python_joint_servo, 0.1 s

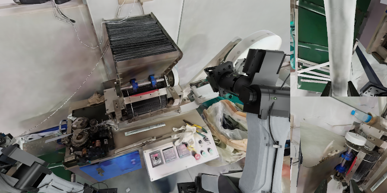R joints -12 77 117 -68 -23 59, 315 -258 486, 88 20 -43, -32 -41 -85, 34. L joints 65 108 104 -86 0 37, 145 575 179, -1 0 -100, 47 -88 0, 22. Camera -73 -6 832, 65 -2 -76, -6 -100 -3
right.servo_j([-0.217, 1.341, 2.050, -1.195, -0.399, 1.035])
right.gripper.move(0.034)
left.servo_j([1.141, 1.891, 1.811, -1.492, -0.005, 0.652])
left.gripper.move(0.022)

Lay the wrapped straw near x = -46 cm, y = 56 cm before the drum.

left.servo_j([1.095, 1.755, 1.683, -1.481, 0.024, 0.737])
left.gripper.move(0.012)
